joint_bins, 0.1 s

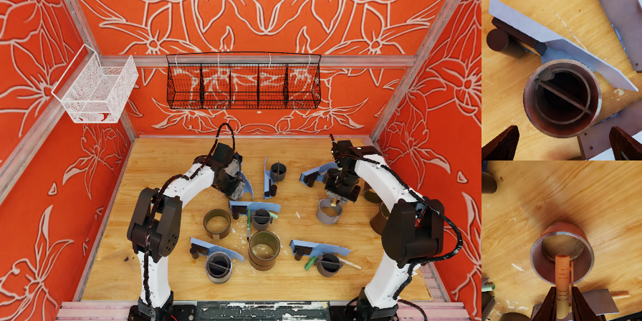R joints 6 105 89 -73 0 37, 340 -263 109, 0 1 -100, -51 -86 -1, 16. L joints -24 112 85 -39 4 9, 418 112 79, 34 -22 -91, -54 -84 0, 91. Camera -126 68 894, 64 0 -77, 0 -100 0

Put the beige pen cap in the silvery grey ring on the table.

127 130 124 135 127 127 0 128 132 128 132 128 128 254
